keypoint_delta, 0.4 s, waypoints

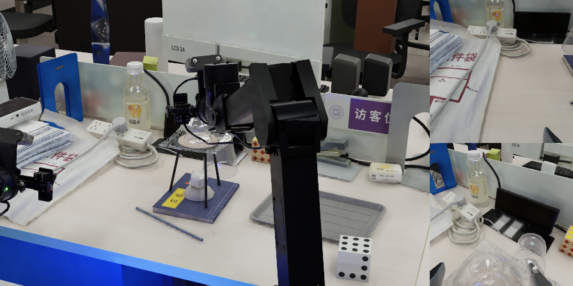R -29 477 1318, -25 25 93, 97 0 26, 62. L -354 578 1206, 31 21 93, 95 0 -32, 88. Camera 699, 0 39 92, 100 0 0

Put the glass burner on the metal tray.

R496505514504500501495500499
